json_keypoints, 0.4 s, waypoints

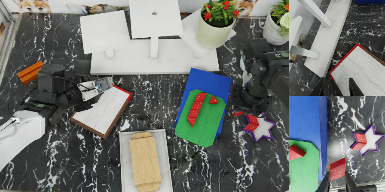R 294 -261 124, 1 0 -100, -22 -98 0, 24. L 372 163 108, 61 -52 -59, -79 -34 -51, 39. Camera -17 6 836, 44 1 -90, 2 -100 -1
{"right": {"points": [292.0, -260.7, 243.7, 298.4, -239.3, 123.7, 288.8, -282.7, 123.7]}, "left": {"points": [299.1, 226.0, 179.7, 348.9, 152.9, 93.4, 395.8, 173.2, 123.5]}}

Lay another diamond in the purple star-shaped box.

{"right": {"points": [257.2, -340.8, 196.5, 258.3, -323.7, 76.2, 264.8, -360.9, 76.9]}, "left": {"points": [299.3, 225.9, 179.8, 348.9, 152.7, 93.4, 396.0, 173.2, 123.7]}}
